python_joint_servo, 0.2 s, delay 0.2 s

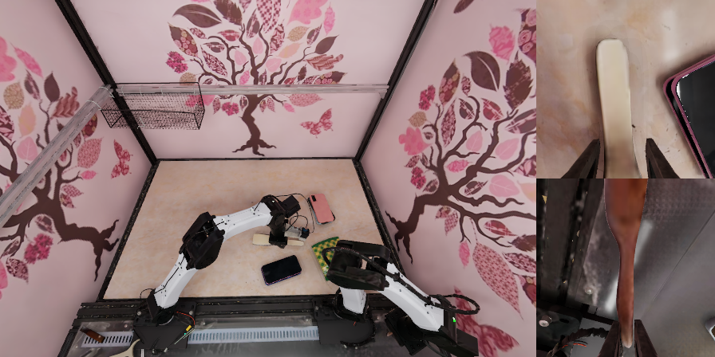R joints -119 67 37 -61 0 -51, -75 -443 52, 1 1 -100, -93 -38 -1, 11. L joints -55 133 111 -59 11 44, 243 -114 36, -8 -21 -97, -98 19 3, 39. Camera -127 -41 893, 64 -2 -77, -3 -100 0
right.servo_j([-2.074, 1.172, 0.648, -1.060, 0.003, -0.892])
right.gripper.move(0.011)
left.servo_j([-0.963, 2.326, 1.937, -1.038, 0.192, 0.769])
left.gripper.move(0.039)

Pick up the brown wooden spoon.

right.servo_j([-2.074, 1.168, 0.654, -1.069, 0.001, -0.887])
right.gripper.move(0.000)
left.servo_j([-0.965, 2.302, 1.947, -1.045, 0.186, 0.758])
left.gripper.move(0.018)
